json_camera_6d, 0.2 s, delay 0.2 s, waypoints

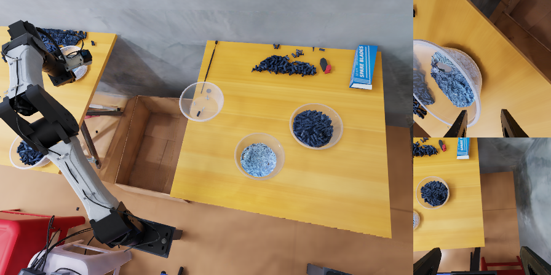R 453 28 373, 22 -11 97, 96 20 -19, 92. L -485 -218 871, -8 3 100, 48 88 2, 40. Camera 1221, -12 -36 -92
{"right": {"position": [0.453, 0.028, 0.373], "rotation": [0.171, -0.975, -0.146, 0.961, 0.197, -0.195], "gripper": 0.092}, "left": {"position": [-0.485, -0.218, 0.871], "rotation": [0.872, -0.483, 0.082, 0.483, 0.875, 0.015], "gripper": 0.040}}

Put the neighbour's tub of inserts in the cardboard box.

{"right": {"position": [0.453, 0.027, 0.373], "rotation": [0.170, -0.975, -0.146, 0.961, 0.197, -0.195], "gripper": 0.092}, "left": {"position": [-0.482, -0.218, 0.892], "rotation": [0.872, -0.484, 0.078, 0.485, 0.874, 0.004], "gripper": 0.034}}
